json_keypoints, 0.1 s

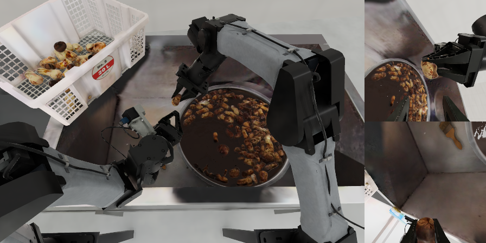R 401 -1 61, -21 57 -79, -37 -80 -47, 19. L 321 16 72, 92 -31 -25, 4 -55 84, 44. Camera 56 -4 552, 47 -2 -88, -2 -100 1
{"right": {"points": [426.2, -69.6, 156.4, 408.0, 14.7, 70.7, 393.2, -16.8, 52.0]}, "left": {"points": [211.2, 52.9, 102.0, 322.7, -1.8, 98.8, 320.0, 33.3, 45.3]}}

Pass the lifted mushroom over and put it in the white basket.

{"right": {"points": [425.7, -69.6, 153.9, 406.8, 13.6, 67.3, 392.6, -17.1, 49.4]}, "left": {"points": [219.1, 51.6, 104.8, 331.1, -1.9, 101.1, 328.1, 33.4, 48.2]}}
